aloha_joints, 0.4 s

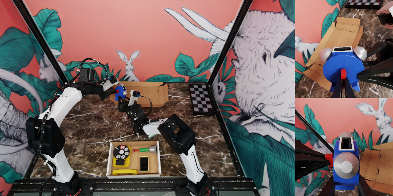R joints 46 120 68 55 13 38, 442 83 188, 85 52 3, 43 -67 -61, 32. L joints -10 105 96 -39 34 50, 458 123 226, 44 -66 -61, -90 -38 -23, 7. Camera -126 -58 870, 64 -1 -77, -1 -100 0
[-0.179, 1.839, 1.683, -0.682, 0.601, 0.869, 0.07, 0.802, 2.099, 1.181, 0.963, 0.222, 0.658, 0.33]

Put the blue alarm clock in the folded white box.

[-0.175, 1.846, 1.692, -0.691, 0.607, 0.395, 0.00, 0.800, 2.099, 1.181, 0.963, 0.218, 0.656, 0.10]
